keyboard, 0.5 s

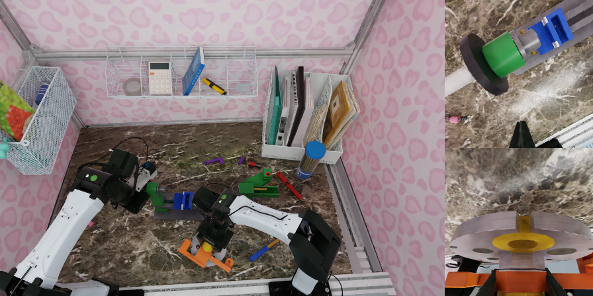R -48 884 221, -32 89 -33, 85 11 -51, 42. L -258 772 335, 13 96 23, 85 0 -52, 0. Camera 979, 0 82 57, 100 0 0

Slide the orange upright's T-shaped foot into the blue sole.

R> a2 r12 w11 i13 q12 j5 x42
